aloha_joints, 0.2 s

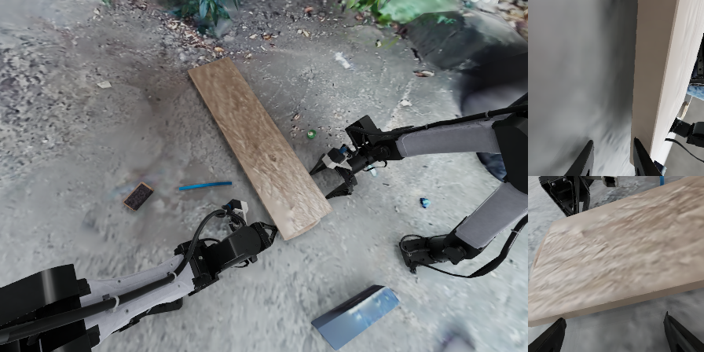R joints 27 116 53 -14 -61 -57, 231 -113 24, -31 83 -46, 94 20 -27, 87. L joints -72 91 22 28 -1 -92, 111 63 23, 26 -72 -64, 24 -60 76, 33. Camera 60 134 632, 33 -12 -93, -15 -99 8
[-1.261, 1.584, 0.386, 0.492, -0.021, -1.610, 0.36, 0.476, 2.031, 0.930, -0.248, -1.071, -0.996, 0.95]

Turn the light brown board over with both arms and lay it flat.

[-1.256, 1.537, 0.396, 0.460, -0.023, -1.602, 0.53, 0.529, 2.083, 1.021, -0.393, -1.157, -0.956, 0.95]
